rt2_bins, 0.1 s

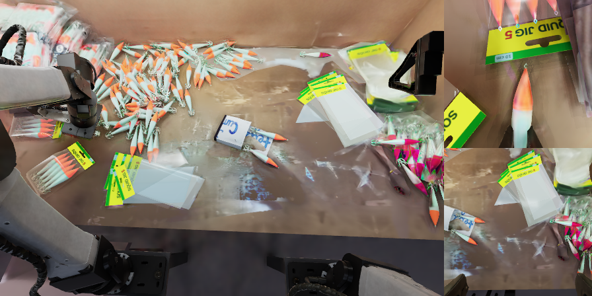R 273 -274 311, 45 -1 -89, 0 -100 1, 93. L 343 413 16, 5 51 -86, 100 -6 2, 12. Camera 56 -1 549, 42 4 -91, 4 -100 -2

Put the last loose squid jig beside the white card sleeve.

0 128 128 128 128 128 128 0 128 125 135 128 128 121 233
